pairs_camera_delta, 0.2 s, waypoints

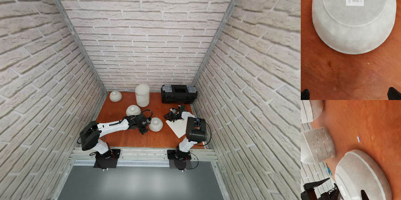R 153 177 888, -81 15 57, 46 75 47, 23. L -56 259 823, 37 39 84, 53 65 -54, 93. Camera 877, 1 -64 -77

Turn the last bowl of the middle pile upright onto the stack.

R: position x=+0 y=+0 z=+0 rotation rx=-0.1 ry=+0.0 rz=+0.0 grip=+1 | L: position x=+29 y=-15 z=-2 rotation rx=+3.5 ry=+4.7 rz=-3.0 grip=+1
